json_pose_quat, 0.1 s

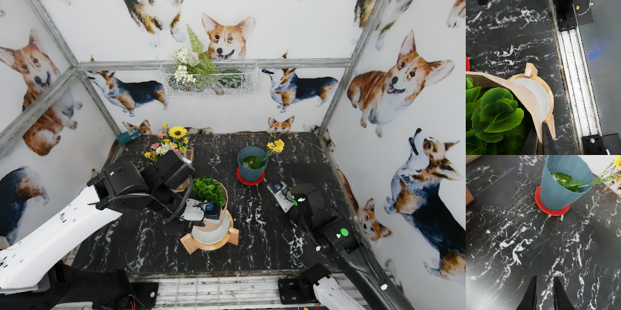R 222 -216 192, 65 23 -72, 56 -79 25, 16. L 133 32 281, -6 -50 -86, -98 20 -5, 5. Camera -60 -50 794, 64 -1 -77, -2 -100 0
{"right": {"position": [0.222, -0.216, 0.192], "rotation": [0.004, 0.870, 0.323, 0.372], "gripper": 0.016}, "left": {"position": [0.133, 0.032, 0.281], "rotation": [0.186, 0.607, -0.750, 0.184], "gripper": 0.005}}

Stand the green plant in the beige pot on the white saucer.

{"right": {"position": [0.226, -0.205, 0.205], "rotation": [-0.017, 0.857, 0.339, 0.388]}, "left": {"position": [0.133, 0.034, 0.281], "rotation": [0.182, 0.603, -0.755, 0.184], "gripper": 0.000}}
